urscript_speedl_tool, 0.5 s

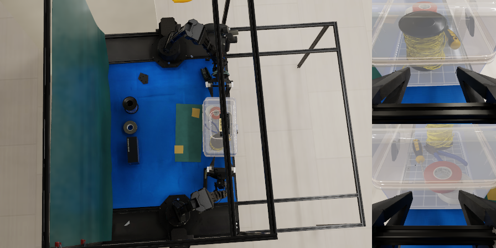R 185 2487 711, 0 29 -96, -100 -3 -1, 61. L 188 2486 372, 2 30 96, 100 2 -3, 61. Camera 2556, 0 98 22, 100 0 0

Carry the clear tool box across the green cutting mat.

speedl(in_tool([0.036, 0.107, -0.004, 0.02, 0.00, 0.00]), a=5) # right
rq_move(1) # right
speedl(in_tool([0.034, -0.104, -0.013, 0.00, 0.01, -0.01]), a=5) # left
rq_move(0) # left
